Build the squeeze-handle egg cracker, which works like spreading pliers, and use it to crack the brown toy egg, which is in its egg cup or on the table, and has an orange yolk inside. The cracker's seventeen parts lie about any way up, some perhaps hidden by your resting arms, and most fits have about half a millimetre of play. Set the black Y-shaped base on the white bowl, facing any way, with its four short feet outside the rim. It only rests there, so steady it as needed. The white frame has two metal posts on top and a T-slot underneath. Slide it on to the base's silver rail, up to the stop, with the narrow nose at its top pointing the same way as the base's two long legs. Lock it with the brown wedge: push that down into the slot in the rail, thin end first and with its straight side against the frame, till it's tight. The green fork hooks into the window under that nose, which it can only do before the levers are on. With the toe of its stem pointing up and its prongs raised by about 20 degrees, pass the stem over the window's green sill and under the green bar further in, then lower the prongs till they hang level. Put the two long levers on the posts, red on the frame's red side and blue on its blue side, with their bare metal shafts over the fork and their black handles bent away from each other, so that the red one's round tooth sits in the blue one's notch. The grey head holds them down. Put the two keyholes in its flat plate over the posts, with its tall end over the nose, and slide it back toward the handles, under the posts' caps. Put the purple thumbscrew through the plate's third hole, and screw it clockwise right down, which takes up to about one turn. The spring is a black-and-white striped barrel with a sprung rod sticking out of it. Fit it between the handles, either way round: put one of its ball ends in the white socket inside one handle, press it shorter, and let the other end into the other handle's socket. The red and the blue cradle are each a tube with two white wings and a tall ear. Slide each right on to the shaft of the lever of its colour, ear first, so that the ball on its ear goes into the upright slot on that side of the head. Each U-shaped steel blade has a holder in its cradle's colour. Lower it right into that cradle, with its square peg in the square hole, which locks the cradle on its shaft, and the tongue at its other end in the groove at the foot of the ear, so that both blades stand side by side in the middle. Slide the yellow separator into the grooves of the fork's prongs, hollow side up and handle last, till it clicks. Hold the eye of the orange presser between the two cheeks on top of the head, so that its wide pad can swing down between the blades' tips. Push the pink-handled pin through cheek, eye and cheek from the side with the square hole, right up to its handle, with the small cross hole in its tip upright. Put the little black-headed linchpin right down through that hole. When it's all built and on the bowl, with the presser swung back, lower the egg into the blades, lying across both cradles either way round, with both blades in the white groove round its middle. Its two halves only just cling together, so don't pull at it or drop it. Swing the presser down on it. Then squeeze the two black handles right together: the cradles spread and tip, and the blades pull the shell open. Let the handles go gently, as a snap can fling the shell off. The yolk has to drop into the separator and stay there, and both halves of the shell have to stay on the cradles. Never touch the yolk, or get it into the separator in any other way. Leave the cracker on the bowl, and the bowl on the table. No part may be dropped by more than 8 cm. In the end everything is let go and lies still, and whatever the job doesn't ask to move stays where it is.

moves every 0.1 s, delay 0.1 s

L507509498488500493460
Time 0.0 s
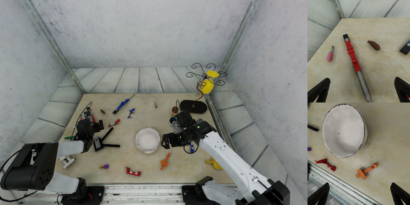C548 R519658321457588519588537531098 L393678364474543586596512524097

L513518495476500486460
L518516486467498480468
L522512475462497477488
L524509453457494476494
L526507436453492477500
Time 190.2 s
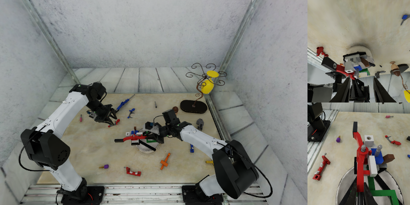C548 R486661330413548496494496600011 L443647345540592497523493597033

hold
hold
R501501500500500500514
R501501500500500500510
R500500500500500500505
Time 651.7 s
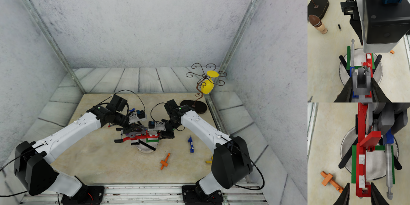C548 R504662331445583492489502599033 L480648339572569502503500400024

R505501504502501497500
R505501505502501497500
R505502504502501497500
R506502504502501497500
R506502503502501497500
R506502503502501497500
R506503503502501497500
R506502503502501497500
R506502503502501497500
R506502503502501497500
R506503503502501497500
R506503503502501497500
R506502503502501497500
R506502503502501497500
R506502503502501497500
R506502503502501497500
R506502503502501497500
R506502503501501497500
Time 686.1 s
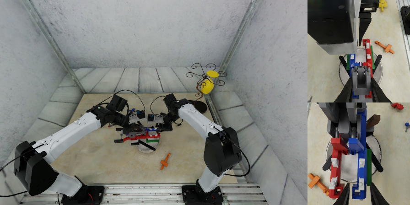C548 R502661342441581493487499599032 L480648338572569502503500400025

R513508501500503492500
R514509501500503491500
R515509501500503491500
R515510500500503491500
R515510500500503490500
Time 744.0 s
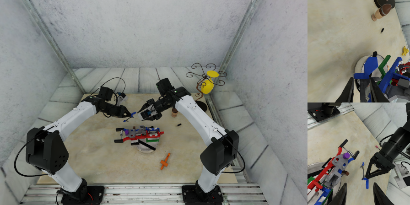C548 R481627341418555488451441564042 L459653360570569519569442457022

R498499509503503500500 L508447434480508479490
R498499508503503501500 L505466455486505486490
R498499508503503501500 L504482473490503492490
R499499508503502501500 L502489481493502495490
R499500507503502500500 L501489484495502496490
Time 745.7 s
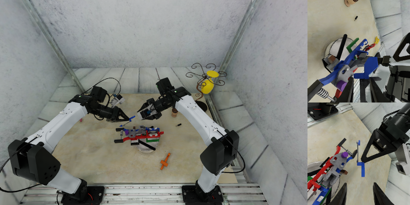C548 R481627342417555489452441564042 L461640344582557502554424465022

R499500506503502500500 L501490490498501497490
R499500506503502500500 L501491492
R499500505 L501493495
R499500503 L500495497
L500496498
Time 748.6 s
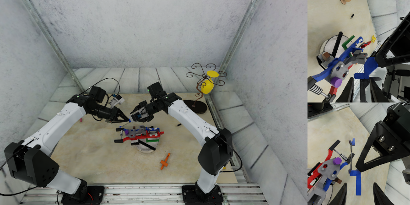C548 R471632343417555492454438564042 L461637341584555500552421466022

R499509504
R499509504
R498508504
R498507504
R499507504
R499505503
R499505503
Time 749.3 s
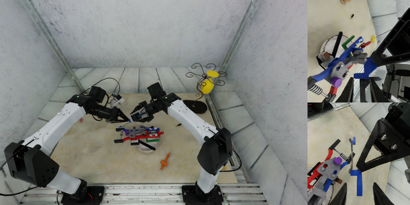C548 R470633343417555492453439564042 L461637341584555500552421466022

R499505503
R499505503
R499505503
R499505503
R499504503
R500502502
hold
R500498501
R500498501
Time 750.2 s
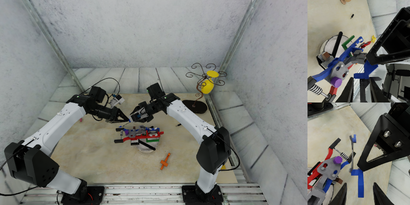C548 R470635344417555491453440565042 L461637341584555500552421466022

R500498501
R500498501
R500498501
R500498501
R500498501501500501460
R500498501501500501460
R500498500501500501481
R501499500500501501494
R501498500500501501494
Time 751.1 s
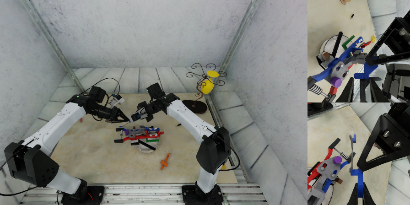C548 R470635344417555492453440564007 L461637341584555500552421466022

R501498500500500501494
hold
hold
hold
hold
hold
R500498499
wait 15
L500500500500500500518
L500500500500500500518
L500500500500500500515
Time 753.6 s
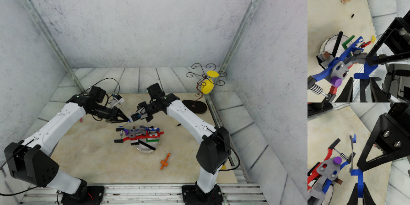C548 R470635344417555491453439565008 L461637341584555500552421466031

hold
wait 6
R517496481488505497493 L486492501
R533492463476509495493 L473483500
R546494453465514492493 L476484500
R550496453460517489493 L486492495
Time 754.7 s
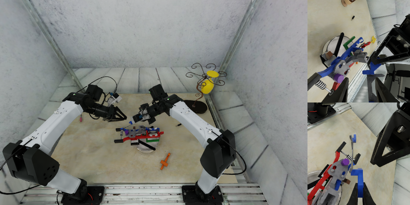C548 R475633338417555489455448573008 L457634343584555503552422465038

R552508466457520484493 L497501491497503500500
R554520476456522479493 L500502492497502500500
R559527496464523474493 L501502495497502499500
R563525510475522471493 L501501496
R562524526489518469493 L501501497
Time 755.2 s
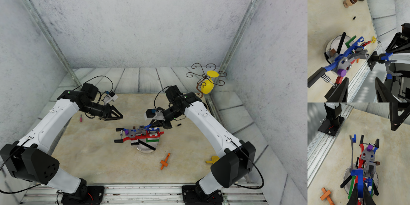C548 R495632330424563486473489596008 L454633342583555502553422465038

R562527533497515468493 L501501497
R548532528500509474493 L501500497
R536535522501504480493 L501500497
R521529512499501486493 L501500497
R513524507498499490493 L501500498
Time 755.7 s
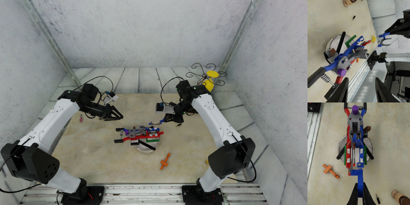C548 R513637341441581498489495599008 L454633342583555502552422466038

R507519506498499493493 L501500498
R505516505498499494493 L500500498
R505516504497499495493
R504515504497499495493
R504515504497499495493
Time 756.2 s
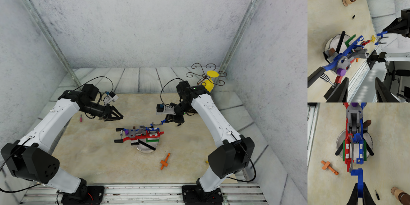C548 R514639341444583498489495599008 L454633342583555501552422466038

R504515504497499496493
R504514504497499496493
R504514504497499496493
R503514504497499496493
R503515504497499496493
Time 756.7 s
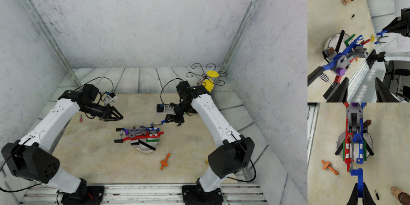C548 R514639341444583498489495599008 L454633341584555500551421466038

R503515504497499496493
R503515504497499496493
R503515503496499496493
R503515503496499496493
R503513503497500496493
R504509502498500496493
R504508501498500497493
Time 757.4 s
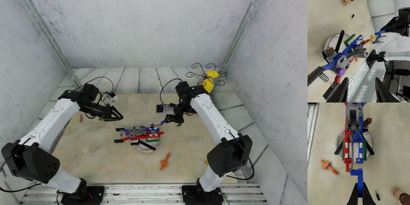C548 R514640342445583497488496599008 L454633341584555500551421466038

R503508501498500497493
R503508501498500497493
R503508501498500497493
R503508501498500497493
R503508501498500497493
R503508501498500497493
R503507501498500497493
R502506500
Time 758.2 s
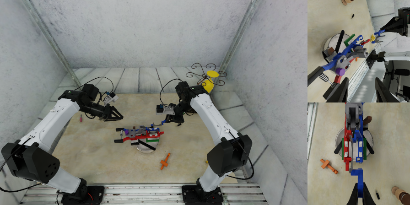C548 R514641342446584497488496599008 L454633341584555500551421466038

R501503500
R501501499
hold
hold
R499503498499500501493
R498506498
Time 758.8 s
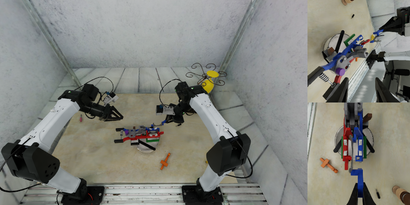C548 R515642343447585496488497599008 L454633341584555500551421466038

R497507498499500502493
R496503500
R497498501501500503493
R497495501502500503493
R497495500501500503493
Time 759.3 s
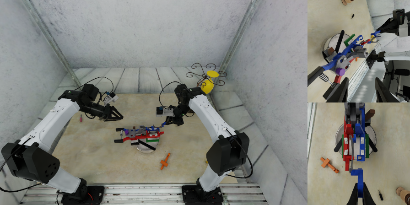C548 R515646342448585494488500599008 L454633341584555500551421466038

R496495500501500503493
R497495499501500503493
R497495499501500503493
R497495499
R496494499501500503493
R496494499501500503493
R496494499
R497494499
R497494499
R497494499
R497494499
R497494499
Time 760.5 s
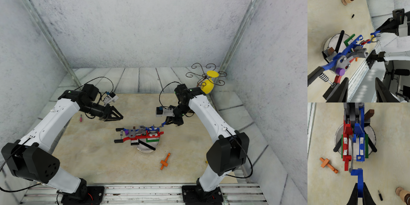C548 R515646342447585495488499599008 L454633341584555500551421466038

R497495499
R497495499
R497495499
R498495499
R498495499
R498495499
R498495499
R498495499
R498495499
R499496499
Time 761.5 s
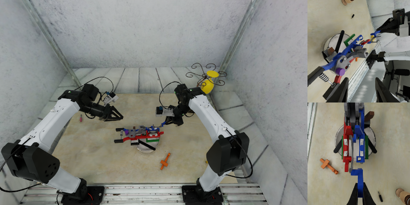C548 R514646342446584494488499599008 L454633341584555500551421466038

R500496500
R500496500
R500496499
R499503500
R498508500
R497511500500501500493
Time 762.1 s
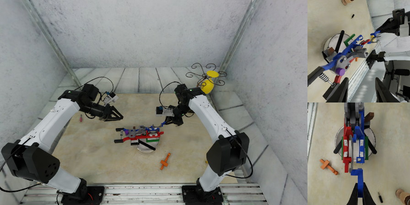C548 R514646342446584494488499599008 L454633341584555500551421466038

R498510502
R498505503
R496504502
R495504502
R493506501
